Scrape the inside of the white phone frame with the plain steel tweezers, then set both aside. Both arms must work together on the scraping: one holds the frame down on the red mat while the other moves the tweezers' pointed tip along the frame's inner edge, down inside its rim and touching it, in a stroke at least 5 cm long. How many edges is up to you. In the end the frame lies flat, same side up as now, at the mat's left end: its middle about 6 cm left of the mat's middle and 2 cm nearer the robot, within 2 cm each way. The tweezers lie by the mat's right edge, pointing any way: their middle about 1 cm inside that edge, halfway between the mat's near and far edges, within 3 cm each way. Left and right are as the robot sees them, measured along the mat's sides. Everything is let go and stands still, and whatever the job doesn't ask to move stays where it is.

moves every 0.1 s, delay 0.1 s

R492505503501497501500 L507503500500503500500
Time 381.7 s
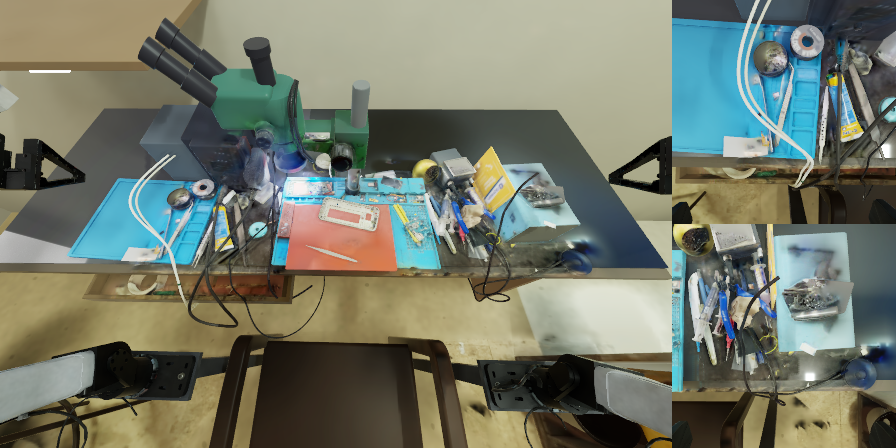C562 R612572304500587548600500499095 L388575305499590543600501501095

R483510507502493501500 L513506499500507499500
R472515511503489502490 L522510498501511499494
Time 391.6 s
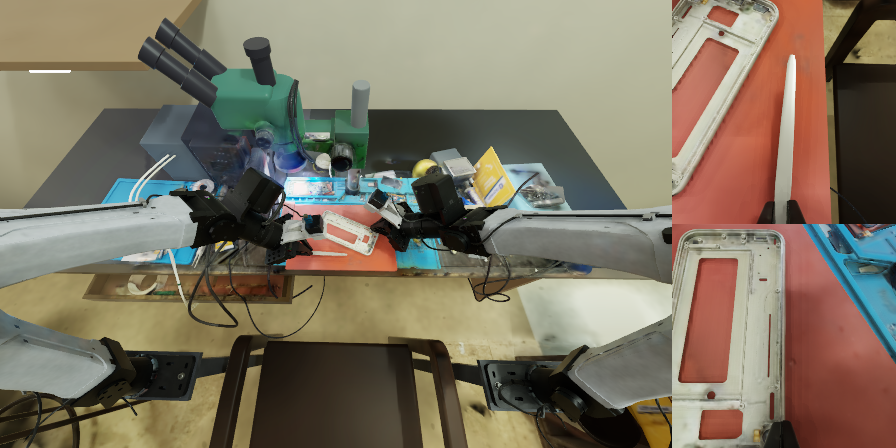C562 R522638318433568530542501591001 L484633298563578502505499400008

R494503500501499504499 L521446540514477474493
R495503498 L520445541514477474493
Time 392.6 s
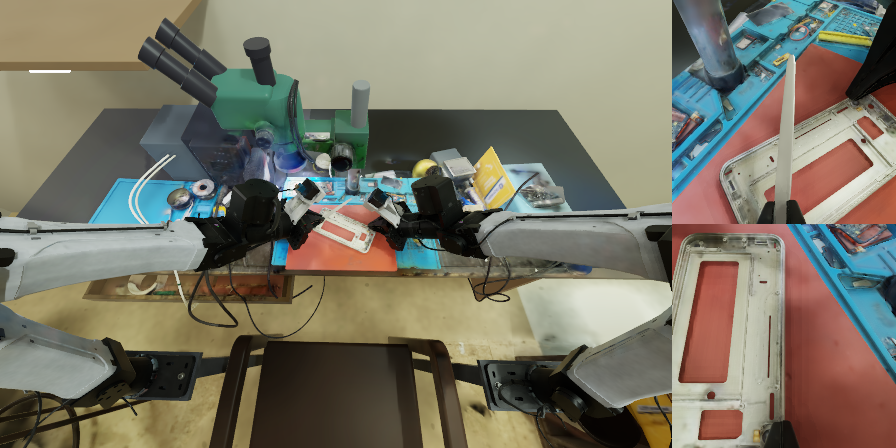C562 R521638319431565532542500591001 L491628319568554549558501419008

R500503495 L511476522511492485493
R500504495 L511474519511494487493
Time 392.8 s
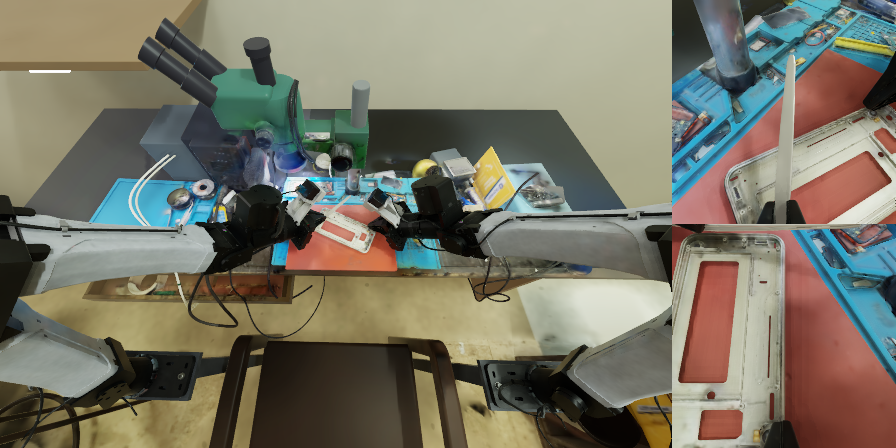C562 R521638319431565532542500591001 L491631321566552554563500422008

R500503495 L511470517511496487493
R500503495 L511469515511497488493
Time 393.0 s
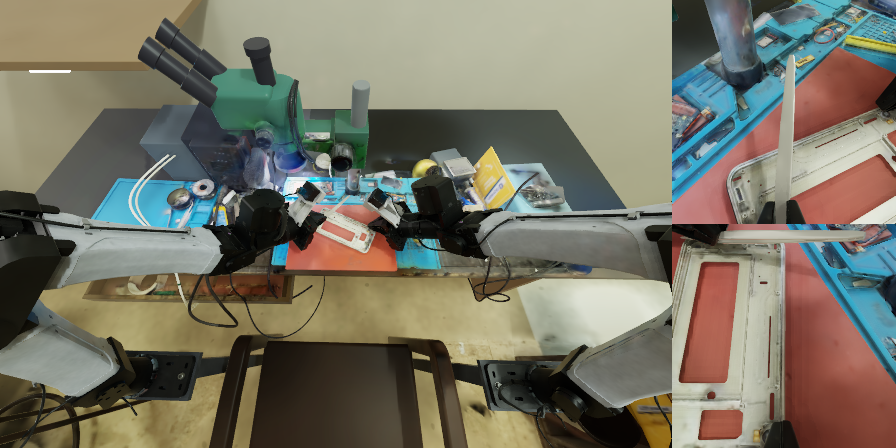C562 R521638319431565532543500590001 L491632322566551556565499424008

R500503495 L509473512510498489493
R499503495 L509476511509499490493
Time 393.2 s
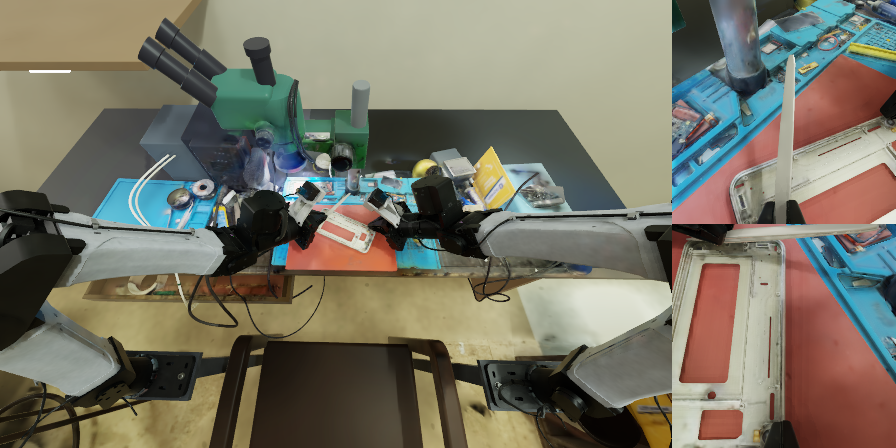C562 R521638319431565532543500590001 L492632323566549558566499425008

R499503495 L508478510509499491493
R499503495 L508480510508500491493
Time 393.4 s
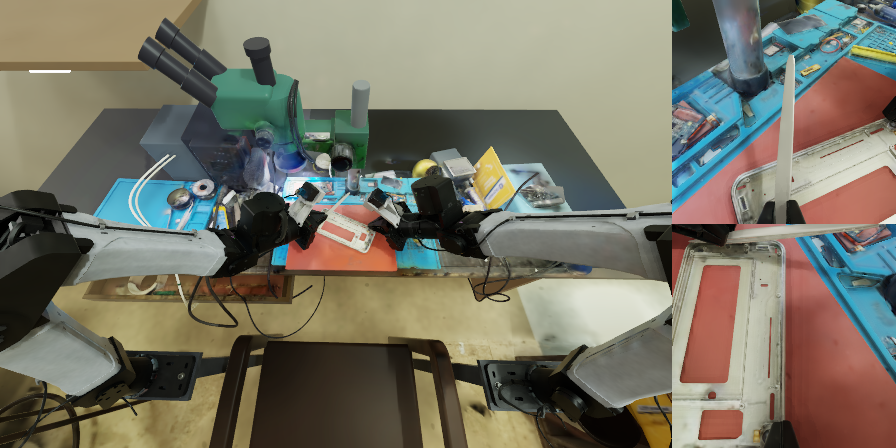C562 R521638319431565533543500590001 L492632323566547559567499426008

R500503495 L507480508507500492493
R500503494 L507477508507500493493
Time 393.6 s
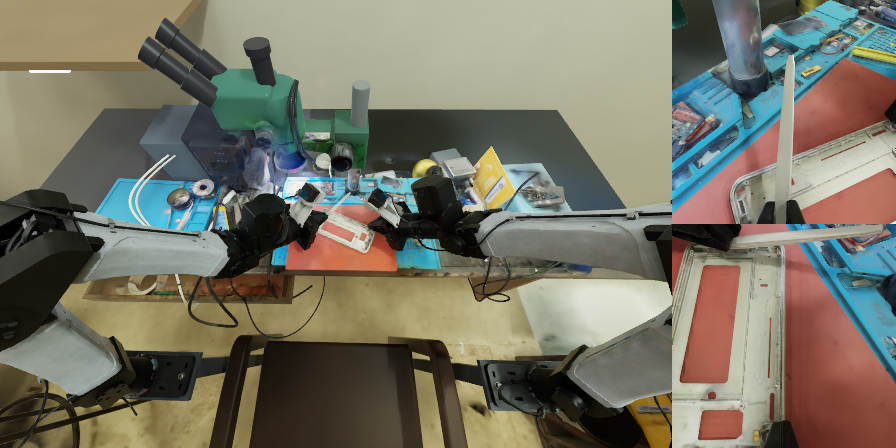C562 R521638319431565533543500590001 L492633323566546559567499426008

R500503495 L506476507507500493493
R500503495 L506476508507500493493
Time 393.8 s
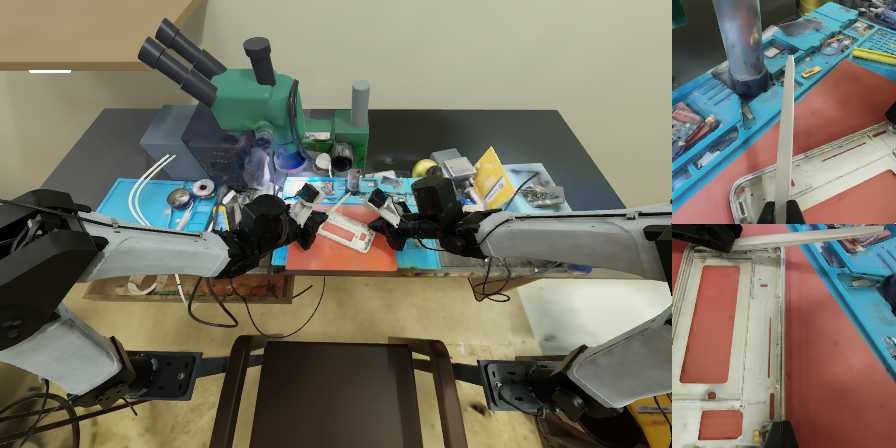C562 R521638319431565533543500590001 L492633323566545560567499426008

R500503495 L506476508506500493493
R500503495 L506476508506500494493
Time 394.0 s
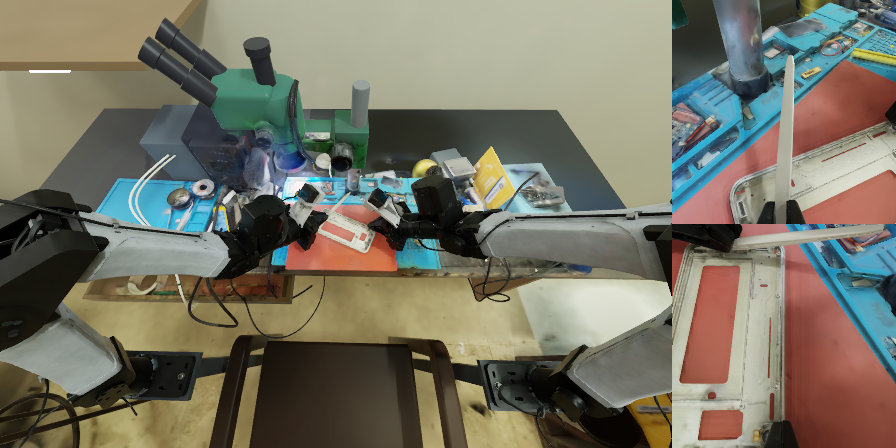C562 R521638319431564533543500590001 L492633323566545560567499426008

R500503495 L507477507506500494493
R500503495 L507478506506500494493
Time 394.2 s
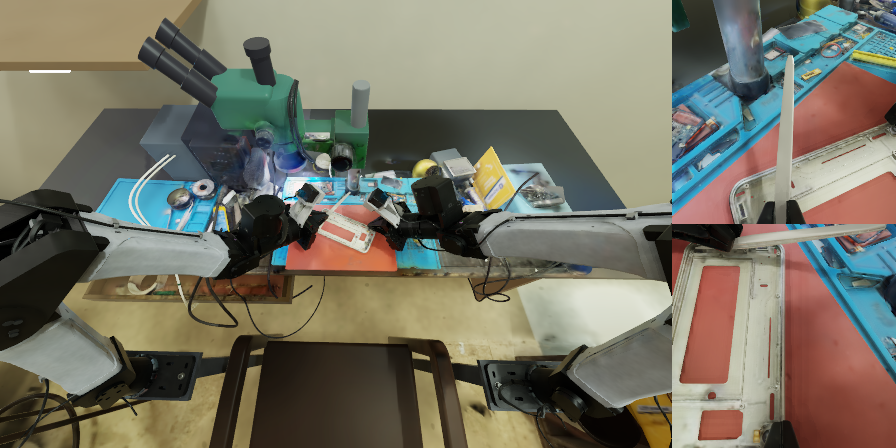C562 R521638319431564533543500590001 L493633324567544560567499426008

R500503495 L506480506505500495493
R500503496 L504484505504500497493
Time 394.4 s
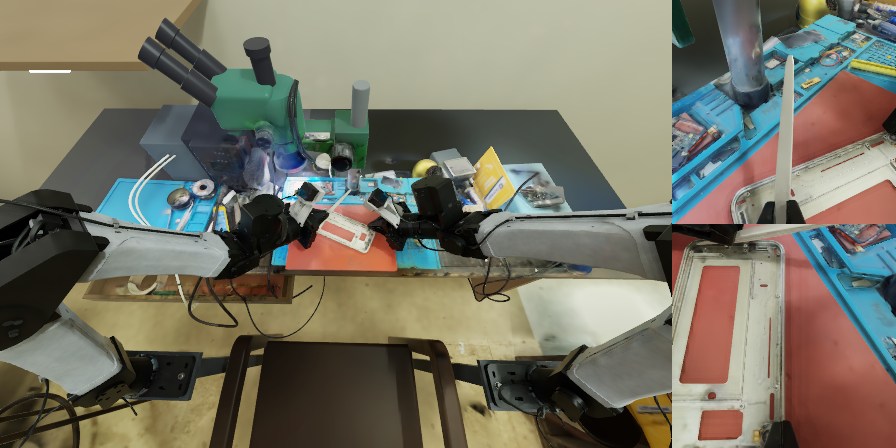C562 R521638319431564533543500590001 L493631324568542561567499426008

R500502496 L503488504502500498493
R500502496 L502490502
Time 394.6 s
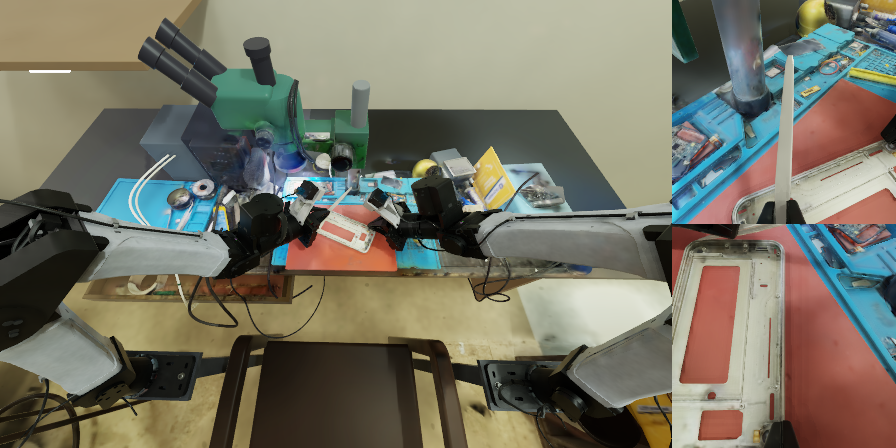C562 R521638319431564533543500590001 L494630325568540561567500426008

R500502496 L501493501
R500502496 L500495500
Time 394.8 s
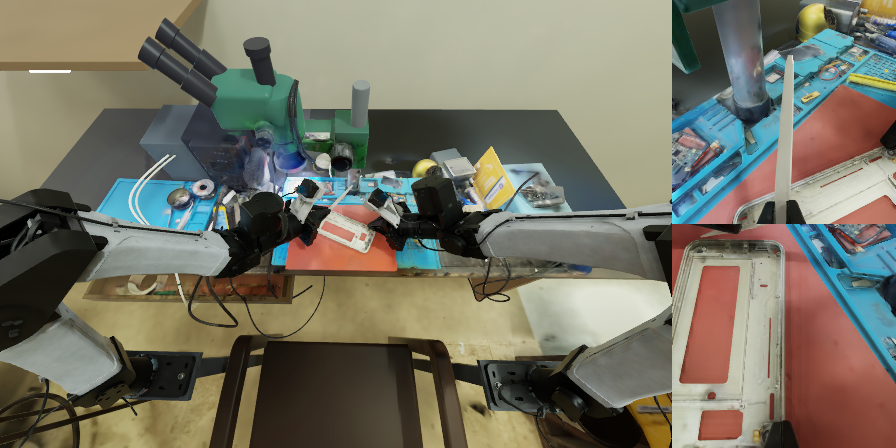C562 R521638319431564533543500590001 L494629325568539562567500426008

R500502496 L500496500
R500502496 L500496500
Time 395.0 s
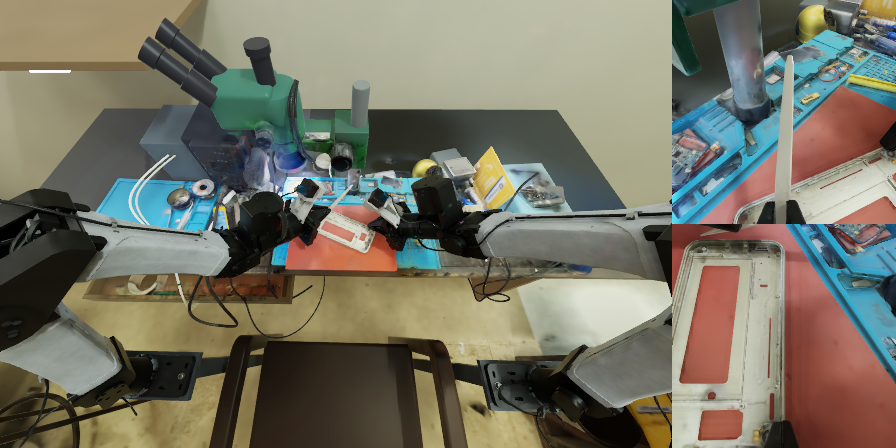C562 R521638319431564533543500590001 L494628325568539562567500426008

R500502496
R500502496
